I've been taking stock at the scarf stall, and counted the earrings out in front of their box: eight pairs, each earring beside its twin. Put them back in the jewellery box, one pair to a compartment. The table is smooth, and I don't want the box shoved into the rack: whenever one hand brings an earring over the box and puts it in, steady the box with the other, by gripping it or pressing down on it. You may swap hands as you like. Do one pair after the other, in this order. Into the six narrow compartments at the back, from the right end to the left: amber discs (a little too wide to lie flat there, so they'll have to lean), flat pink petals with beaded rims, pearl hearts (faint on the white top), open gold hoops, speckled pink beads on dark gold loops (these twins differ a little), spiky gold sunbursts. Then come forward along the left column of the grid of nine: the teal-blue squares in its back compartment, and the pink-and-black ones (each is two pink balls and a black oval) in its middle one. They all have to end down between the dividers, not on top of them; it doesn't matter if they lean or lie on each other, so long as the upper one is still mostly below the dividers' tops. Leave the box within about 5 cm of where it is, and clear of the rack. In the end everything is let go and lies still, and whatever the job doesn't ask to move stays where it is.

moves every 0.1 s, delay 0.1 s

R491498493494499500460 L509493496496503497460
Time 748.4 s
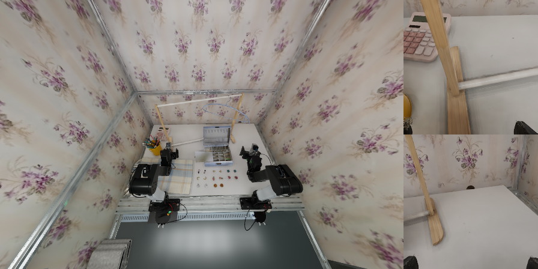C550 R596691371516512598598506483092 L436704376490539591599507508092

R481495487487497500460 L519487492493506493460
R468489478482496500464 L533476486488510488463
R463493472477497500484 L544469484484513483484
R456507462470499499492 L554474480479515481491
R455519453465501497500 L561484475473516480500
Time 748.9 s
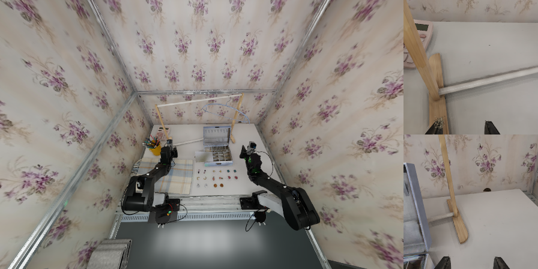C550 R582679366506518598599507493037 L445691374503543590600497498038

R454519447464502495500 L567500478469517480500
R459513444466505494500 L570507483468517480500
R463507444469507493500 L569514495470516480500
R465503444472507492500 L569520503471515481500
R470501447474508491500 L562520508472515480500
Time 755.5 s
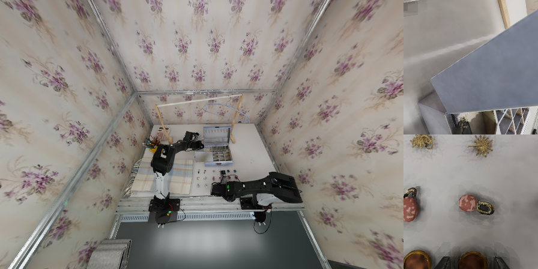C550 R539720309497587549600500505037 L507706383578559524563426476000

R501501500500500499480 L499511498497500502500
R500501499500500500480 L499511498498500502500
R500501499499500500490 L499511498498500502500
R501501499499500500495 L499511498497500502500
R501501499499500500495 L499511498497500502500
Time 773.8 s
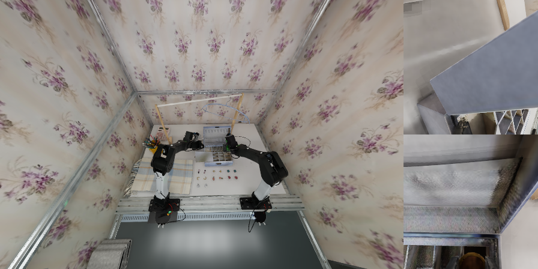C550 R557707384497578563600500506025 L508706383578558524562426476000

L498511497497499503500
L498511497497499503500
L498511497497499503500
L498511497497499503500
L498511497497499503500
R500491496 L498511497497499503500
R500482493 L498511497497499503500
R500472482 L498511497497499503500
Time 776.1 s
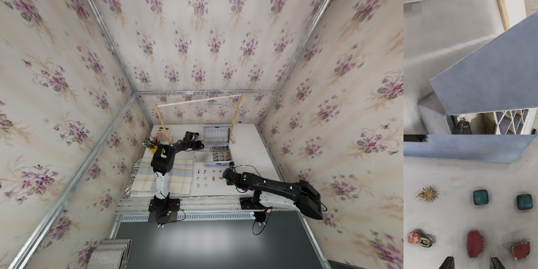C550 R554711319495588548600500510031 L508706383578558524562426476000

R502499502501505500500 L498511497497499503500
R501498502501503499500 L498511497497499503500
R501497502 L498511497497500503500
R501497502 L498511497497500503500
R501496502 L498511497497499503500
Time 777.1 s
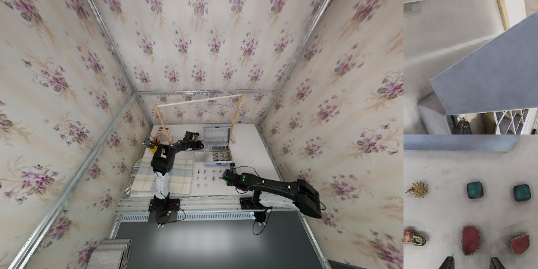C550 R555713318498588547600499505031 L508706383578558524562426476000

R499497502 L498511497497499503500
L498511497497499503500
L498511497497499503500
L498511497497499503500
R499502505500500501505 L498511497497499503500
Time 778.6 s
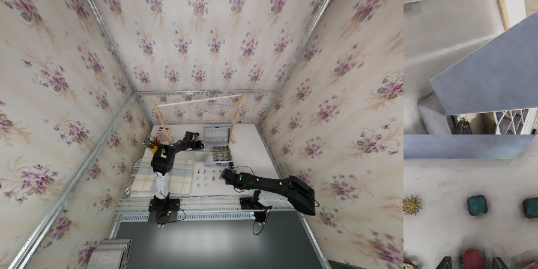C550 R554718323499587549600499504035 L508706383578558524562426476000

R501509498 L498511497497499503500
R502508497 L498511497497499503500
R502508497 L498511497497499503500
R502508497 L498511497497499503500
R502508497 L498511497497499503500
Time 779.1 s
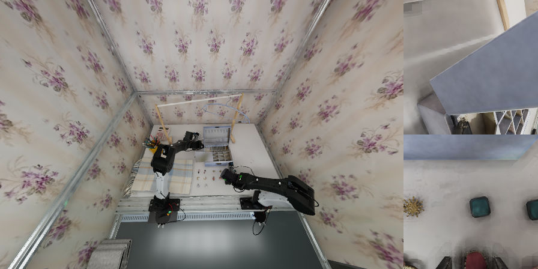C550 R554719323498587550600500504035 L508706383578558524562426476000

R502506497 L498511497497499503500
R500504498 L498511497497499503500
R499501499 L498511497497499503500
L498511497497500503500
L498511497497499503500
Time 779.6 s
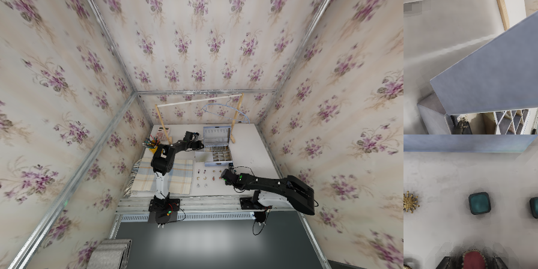C550 R554720322497588548600500506035 L508706383578558523562426476000

L498511497497499503500
L498511497497499503500
R501500500500500500478 L498511497497499503500
R501500500500500500478 L498511497497500503500
R501501500500500499489 L498511497497499503500
R501500500500500499495 L498511497497499503500
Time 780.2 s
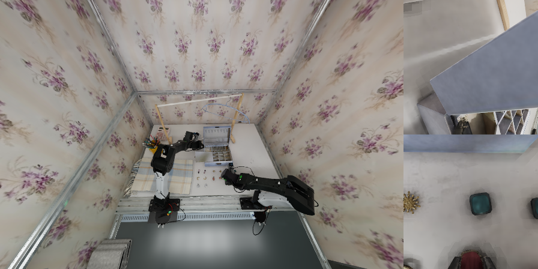C550 R554720322497588548600500506019 L508706383578558523562426476000

R501500500500500499495 L498511497497499503500
R501500500500500499495 L498511497497499503500
R501491500500500499505 L498511497497500503500
R501482500 L498511498497499503500
R501467503 L498511497497499503500
R497453508502500501500 L498511497497499503500
R496444520503500501500 L498511497497499503500
R499442528 L498511497497499503500
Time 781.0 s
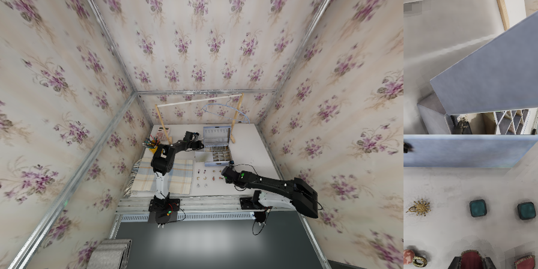C550 R554711324497587549600501505019 L508706383578558523562426476000

R501452544501499498500 L498511497497499503500
R499463555501497498500 L498511497497499503500
R497480564500496497500 L498511497497499503500
R492489569501494499500 L498511497497499503500
R486489572503493501500 L498511497497499503500
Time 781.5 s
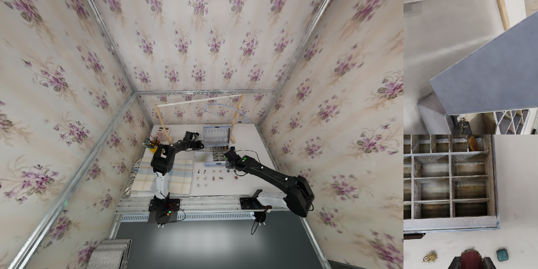C550 R556697345502587549600498500019 L508706383578558523562426476000

R483487573506493503500 L498511497497499503500
R482490565507494504500 L498511497497499503500
R484495558507495504500 L498511497497499503500
R487502544507495504500 L498511497497500503500
R488504535507496504500 L498511497497499503500
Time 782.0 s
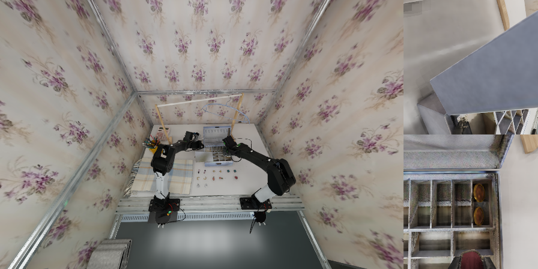C550 R554699368502587550600496503019 L508706383578558523562426476000

R489500525507497504500 L498511497497499503500
R489496520507498504500 L498511497497499503500
R491494515507498504500 L498511497497499503500
R492493512506499504500 L498511497497499503500
R494494509504499503500 L498511497497499503500
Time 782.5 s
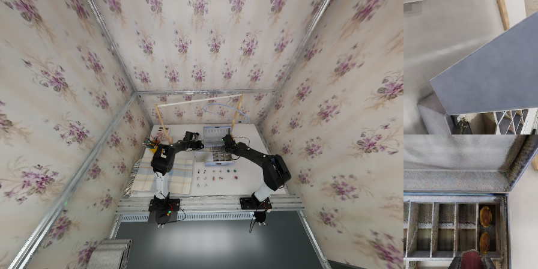C550 R553701374499585553600498505019 L508706383578558523562426476000

R495496507503499503500 L498511497497499503500
R495496506503500502500 L498511497497500503500
R495496506503500502500 L498511497497499503500
R496497505 L498511497497499503500
R497498504 L498511497497499503500
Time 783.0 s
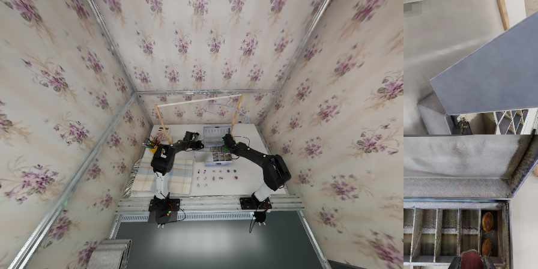C550 R552701375498584555600499505019 L508706383578558523562426476000

R497499502 L498511497497499503500
R498500501 L498511497497499503500
L498511497497499503500
L498511497497500503500
L498511497497499503500
L498511497497499503500
R499505501 L498511497497499503500
R498510502 L498511497497500503500
R499514501 L498511497497500503500
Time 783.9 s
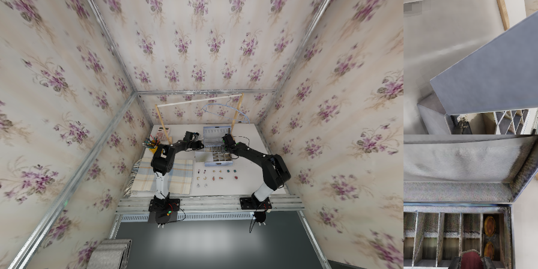C550 R552701376498583556600499505019 L508706383578558523562426476000

R500517499 L498511497497499503500
R501515498 L498511497497499503500
R501512499 L498511497497499503500
R501507499 L498511497497499503500
R501505499 L498511497497499503500
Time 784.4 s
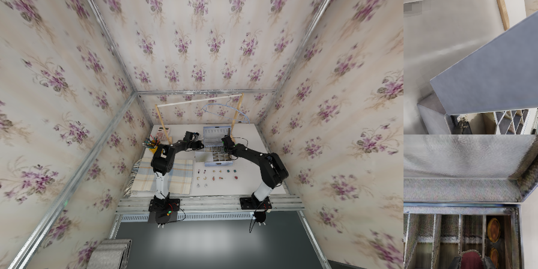C550 R551705377498583556600499505019 L508706383578558523562426476000

R501504498 L498511497497499503500
R501504498 L498511497497499503500
R502504497 L498511497497499503500
R502505497 L498511497497499503500
R502504497 L498511497497499503500
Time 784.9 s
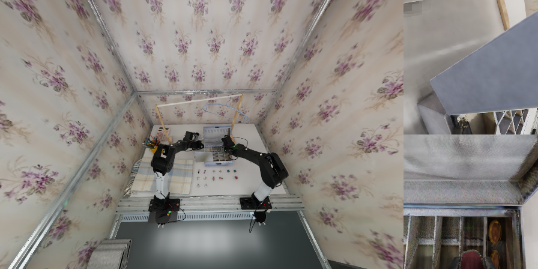C550 R551706377497582556600500505019 L508706383578558523562426476000

R501502498 L498511497497499503500
L498511497497499503500
L498511497497499503500
L498511497497499503500
R500500500500500500514 L498511497497499503500
R500500500500500500509 L498511497497499503500
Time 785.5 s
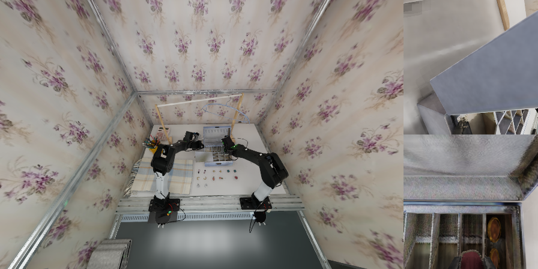C550 R551706376498583556600500505021 L508706383578558523562426476000

L498511497497499503500
L498511497497499503500
L498511497497500503500
L498511497497499503500
L498511497497499503500
R501492497 L498511497497499503500
R500484494 L498511497497500503500
R503474485500497500500 L498511497497500503500
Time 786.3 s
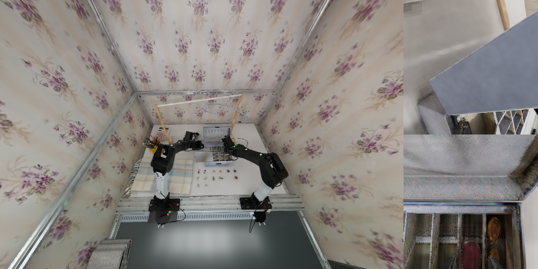C550 R552706376498583556600499505028 L508706383578558523562426476000

R505464476500495500500 L498511497497499503500
R511465459500482500500 L498511497497499503500
R517477444499470499500 L498511498497499503500
R522492431497461497500 L498511497497499503500
R523497430496457496500 L498511497497499503500
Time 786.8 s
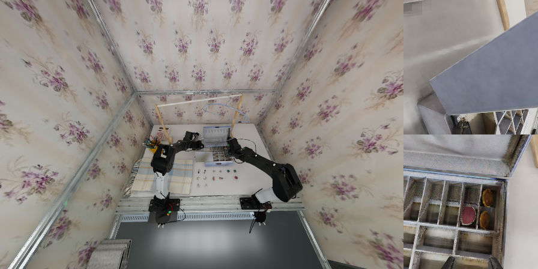C550 R556698363488583555598500520028 L508706383578558523562426476000

R519498429497453496500 L498511497497500503500
R516500427498451497500 L498511497497499503500
R513512429497450497500 L498511497497499503500
R510524432496449497500 L498511497497499503500
R505532442495447498500 L498511497497499503500
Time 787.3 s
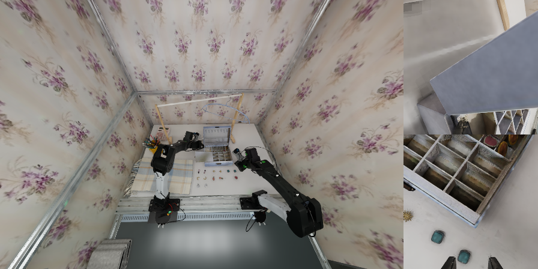C550 R568698339469584544578496562028 L508706383578558523562426476000

R501534450496447499500 L498511497497499503500
R496526461498446501500 L498511497497499503500
R493519468500446503500 L498511497497500503500
R492509476500447503500 L498511497497499503500
R493501482501449504500 L498511497497499503500
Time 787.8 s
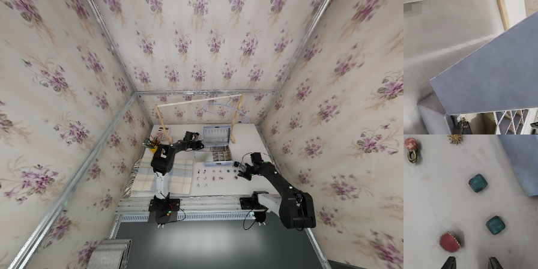C550 R571713325457589514533501594028 L508706383578558523562426476000

R492491490503462505500 L498511497497499503500
R493489493503476505500 L498511497497500503500
R494490490501487505500 L498511497497499503500
R494490490499493505500 L498511497497499503500
R494490491498496505500 L498511497497499503500
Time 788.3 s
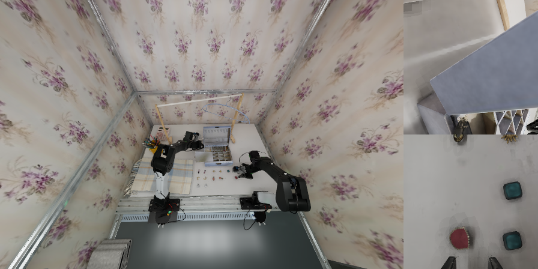C550 R571714324455589500498499600028 L508706383578558523562426476000

R494491492498497505500 L498511497497499503500
R496492494498498504500 L498511497497500503500
R497494495499499503500 L498511497497499503500
R499496497 L498511497497499503500
R499498498 L498511497497499503500
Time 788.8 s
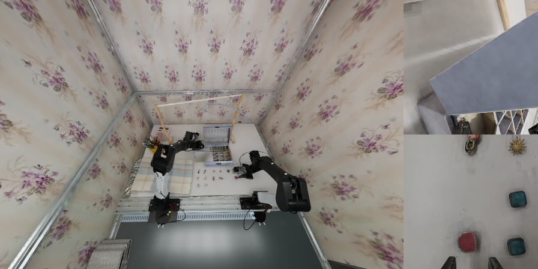C550 R570712323451587498494499600028 L508706383578558523562426476000

L498511497497499503500
L498511497497499503500
L498511497497500503500
L498511497497499503500
R497503499500501499508 L498511497497499503500
R492506497500501499508 L498511497497499503500
R491512497 L498511497497499503500
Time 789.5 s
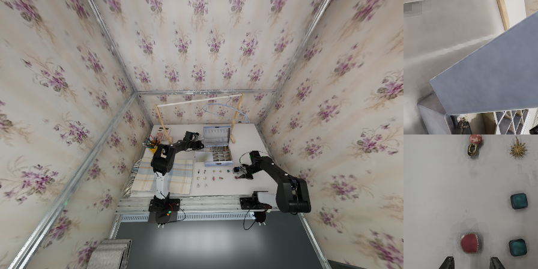C550 R569711322450587498494499600033 L508706383578558523562426476000

R492518496 L498511497497499503500
R496521498 L498511497497499503500
R498521501 L498511497497500503500
R499519502 L498511497497500503500
R499517502 L498511497497499503500
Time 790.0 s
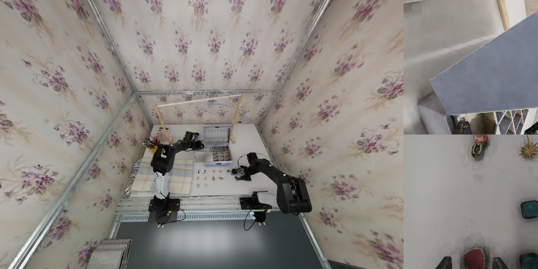C550 R567716321451587498495500600035 L508706383578558523562426476000

R499514501 L498511497497499503500
R499512501 L498511497497499503500
R500510500 L498511497497499503500
R500508499 L498511497497499503500
R500508497 L498511497497499503500
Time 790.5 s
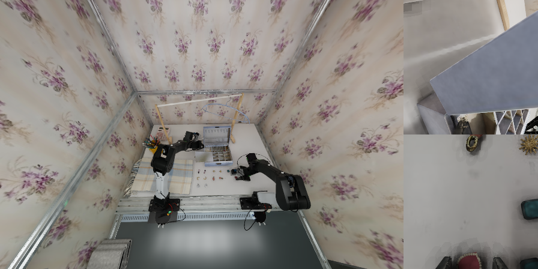C550 R567719322450587499495498600035 L508706383578558523562426476000

R500507497 L498511497497499503500
R500507496 L498511497497499503500
R500506497 L498511497497499503500
R500504499 L498511497497499503500
L498511497497499503500
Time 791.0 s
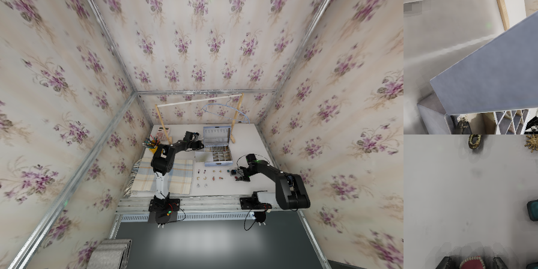C550 R567720321450587498495499600035 L508706383578558523562426476000

L498511497497499503500
L498511497497499503500
R501501500500499499478 L498511497497499503500
R501501500500499499478 L498511497497499503500
R502501500500499499488 L498511497497500503500
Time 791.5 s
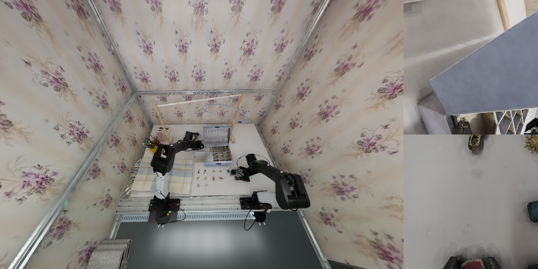C550 R566720321450587498496500600025 L508706383578558523562426476000

R502501501501500499495 L498511497497499503500
R502501501501500499495 L498511497497499503500
R502501501500500499495 L498511497497499503500
R502491501501500499505 L498511497497499503500
R502480501 L498511497497499503500
R500463506501510500500 L498511497497500503500
R498448512502520501500 L498511497497499503500
R492440526502530503500 L498511497497499503500
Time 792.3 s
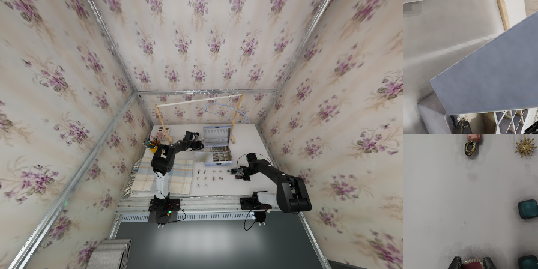C550 R566715323451587502499498600019 L508706383578558523562426476000

R487439535499536504500 L498511497497499503500
R483453554497540505500 L498511497497499503500
R481465569498542505500 L498511497497500503500
R481480582499544505500 L498511497497499503500
R480485593503545505500 L498511497497499503500
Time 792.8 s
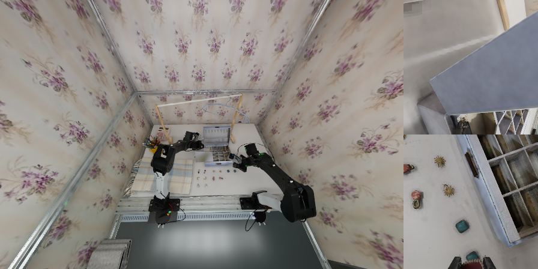C550 R560698339453586521537498593019 L508706383578558523562426476000

R481483596507545506500 L498511497497499503500
R482480597510545506500 L498511497497499503500
R486482587512545506500 L498511497497499503500
R490486579512545506500 L498511497497499503500
R496494561512545506500 L498511497497499503500
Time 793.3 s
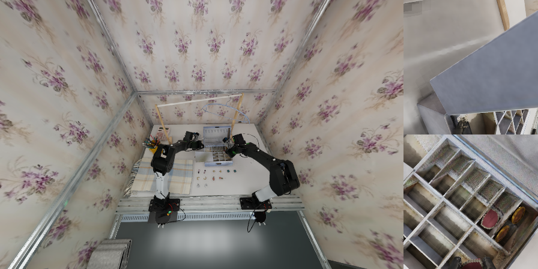C550 R552700368468586540577498564019 L508706383578558523562426476000

R500497551512545506500 L498511497497499503500
R503493538512545506500 L498511497497500503500
R504488531513545506500 L498511497497500503500
R505482526512534506500 L498511497497499503500
R505479523511523505500 L498511497497499503500
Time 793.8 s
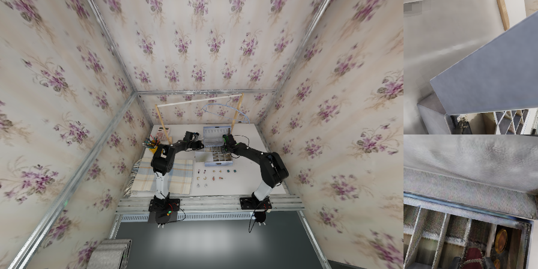C550 R550706378490584554598498521019 L508706383578558523562426476000

R505479520510514504500 L498511497497499503500
R503481518509508503500 L498511497497500503500
R502483516508505502500 L498511497497499503500
R501483516507504502500 L498511497497499503500
R499485513506503502500 L498511497497499503500
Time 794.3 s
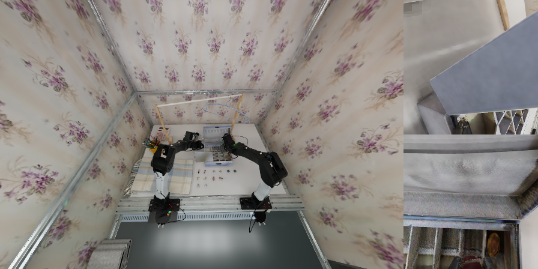C550 R551704381496581558600499508019 L508706383578558523562426476000

R499489510505502501500 L498511497497499503500
R501496504 L498511497497499503500
L498511497497499503500
L498511497497499503500
L498511497497499503500
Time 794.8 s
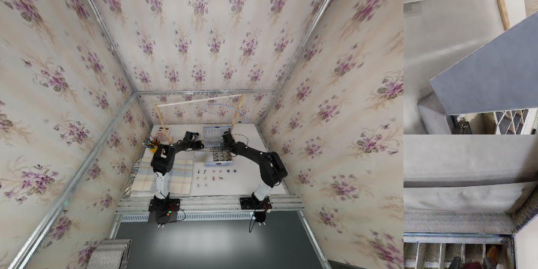C550 R551700384497578563600500505019 L508706383578558523562426476000

L498511497497500503500
L498511497497499503500
L498511497497499503500
L498511497497500503500
L498511497497499503500
L498511497497499503500
L498511497497499503500
L498511497497499503500
L498511497497499503500
L498511497497499503500
L498511497497500503500
R501506499 L498511497497499503500
R501512500 L498511497497499503500
R501515500 L498511497497499503500
R499516502 L498511497497499503500
R498514503 L498511497497499503500
R498511503 L498511497497499503500
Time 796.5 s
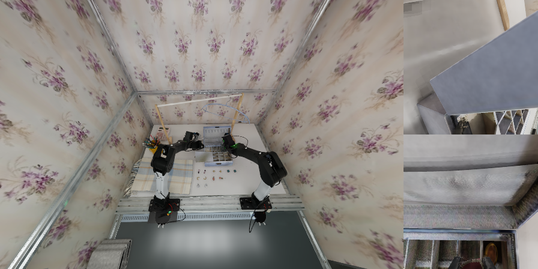C550 R552704383497578562600499505019 L508706383578558523562426476000

R498507503 L498511497497499503500
R498504503 L498511497497499503500
R498503503 L498511497497499503500
R498504502 L498511497497499503500
R499504501 L498511497497500503500
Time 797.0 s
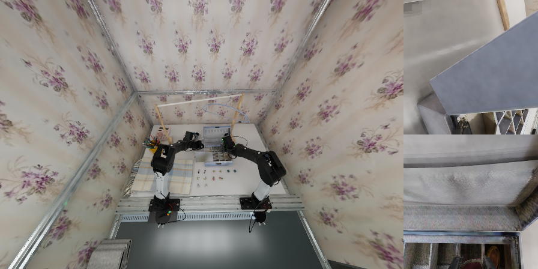C550 R551706383497578563600500505019 L508706383578558523562426476000

R499503501 L498511497497499503500
L498511497497499503500
L498511497497499503500
L498511497497499503500
L498511497497499503500
R499500500500499500514 L498511497497499503500
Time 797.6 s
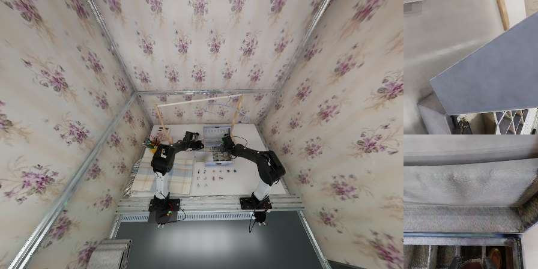C550 R551707383497578563600500505019 L508706383578558523562426476000

R499500500500499500509 L498511497497499503500
L498511497497499503500
L498511497497500503500
L498511497497499503500
L498511497497499503500
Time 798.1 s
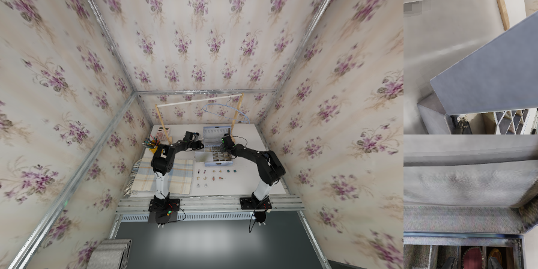C550 R551707384497578563600500506028 L508706383578558523562426476000

L498511497497499503500
R500490497 L498511497497499503500
R501480493 L498511497497499503500
R496471480 L498511497497500503500
R490462468 L498511497497499503500
R479465451500496501500 L498511497497499503500
R470477435498491500500 L498511497497499503500
R469493422495489498500 L498511497497500503500
